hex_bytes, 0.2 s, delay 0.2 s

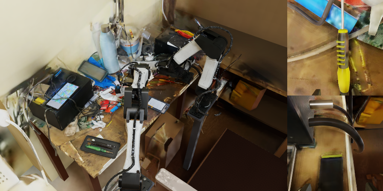R 256 1002 1078, 52 65 55, 75 -4 -66, 63. L -55 1009 861, -26 96 -4, 13 7 99, 35. Camera 1040, 0 74 68, 100 0 0

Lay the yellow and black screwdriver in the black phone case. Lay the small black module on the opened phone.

7D17F68358008008165667E97FB8537FE80F7F7A25
